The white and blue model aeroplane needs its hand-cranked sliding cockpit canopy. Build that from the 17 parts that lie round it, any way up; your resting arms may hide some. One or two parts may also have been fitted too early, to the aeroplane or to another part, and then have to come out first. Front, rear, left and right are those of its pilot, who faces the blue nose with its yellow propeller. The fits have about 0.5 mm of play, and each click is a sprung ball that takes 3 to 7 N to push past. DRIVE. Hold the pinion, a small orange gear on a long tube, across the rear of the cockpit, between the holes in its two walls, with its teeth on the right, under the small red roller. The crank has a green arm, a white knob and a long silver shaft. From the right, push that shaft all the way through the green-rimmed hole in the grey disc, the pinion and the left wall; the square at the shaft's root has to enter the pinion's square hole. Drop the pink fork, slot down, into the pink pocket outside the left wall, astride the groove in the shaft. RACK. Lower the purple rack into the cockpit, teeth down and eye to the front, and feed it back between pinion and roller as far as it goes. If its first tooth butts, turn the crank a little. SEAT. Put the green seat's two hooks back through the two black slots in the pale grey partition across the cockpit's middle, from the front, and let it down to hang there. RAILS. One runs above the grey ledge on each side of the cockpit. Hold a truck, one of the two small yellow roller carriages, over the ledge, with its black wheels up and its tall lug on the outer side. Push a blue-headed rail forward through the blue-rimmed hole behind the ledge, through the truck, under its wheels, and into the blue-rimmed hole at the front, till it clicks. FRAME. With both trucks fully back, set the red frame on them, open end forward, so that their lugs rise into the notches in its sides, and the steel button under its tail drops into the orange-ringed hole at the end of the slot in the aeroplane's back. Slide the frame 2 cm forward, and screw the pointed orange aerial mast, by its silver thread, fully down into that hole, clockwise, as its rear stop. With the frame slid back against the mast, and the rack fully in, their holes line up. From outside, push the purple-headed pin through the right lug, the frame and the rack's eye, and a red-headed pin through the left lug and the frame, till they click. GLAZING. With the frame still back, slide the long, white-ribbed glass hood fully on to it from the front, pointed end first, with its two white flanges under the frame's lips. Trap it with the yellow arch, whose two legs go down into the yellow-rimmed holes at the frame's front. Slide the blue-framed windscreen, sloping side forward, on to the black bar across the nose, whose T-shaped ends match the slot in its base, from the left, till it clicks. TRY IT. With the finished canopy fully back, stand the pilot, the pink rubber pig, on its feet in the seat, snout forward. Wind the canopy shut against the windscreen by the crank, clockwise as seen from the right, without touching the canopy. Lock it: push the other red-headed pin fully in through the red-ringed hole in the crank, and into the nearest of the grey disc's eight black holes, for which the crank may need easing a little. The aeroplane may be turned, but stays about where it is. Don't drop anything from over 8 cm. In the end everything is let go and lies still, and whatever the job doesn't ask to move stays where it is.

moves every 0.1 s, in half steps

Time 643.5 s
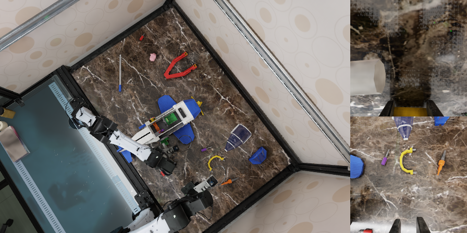C581 R535774219539585534565501424017 L485834247500600499544500410033

L500516500
L499514502
L499512502
L499508502
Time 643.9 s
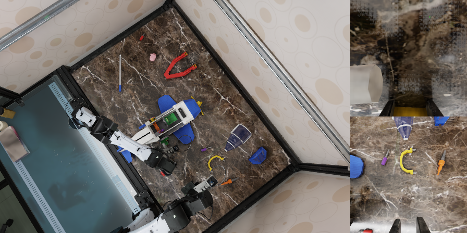C581 R535774219539585534565501424017 L485835246500600499544500410033

L500506500
L499506502
L497506500
L497506500
L500500500
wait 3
L500500500500500500516
L500500500500500500516
L500500500500500500515
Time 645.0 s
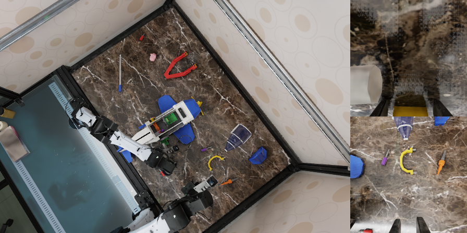C581 R535774219539585534565501424017 L485835246500600499544500410048

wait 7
L500492500
L500484500
L498466499
L498448499
L500418500500500497500
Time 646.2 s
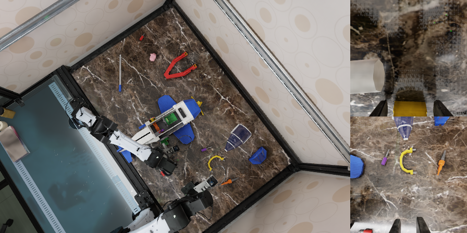C581 R535774219539585534565501424017 L485832246499600500544500410048

L499394502498500496500
L495358504494500491500
L494324505492500484500
L493306527490496480500
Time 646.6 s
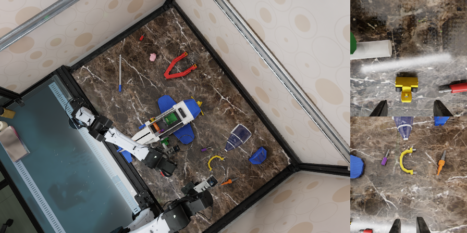C581 R535774219539585534565501424017 L486817246503600498543497410048

L496300546488490479500
L496346595494480488500
L500390638500470497500
L492436666504462505500
